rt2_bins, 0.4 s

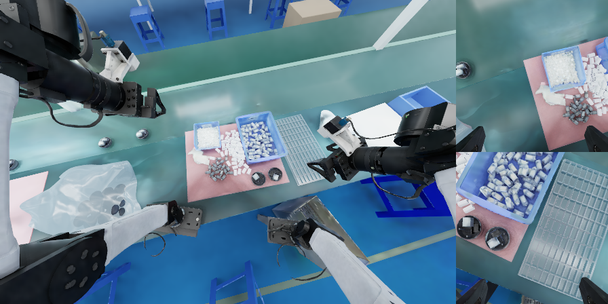R 238 -245 188, 36 34 -87, 69 -73 0, 90. L 275 273 307, 44 -1 -90, 1 -100 1, 95. Camera 64 8 572, 38 9 -92, 12 -99 -5

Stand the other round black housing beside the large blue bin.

1 128 128 128 128 128 128 10 128 128 128 128 128 128 0
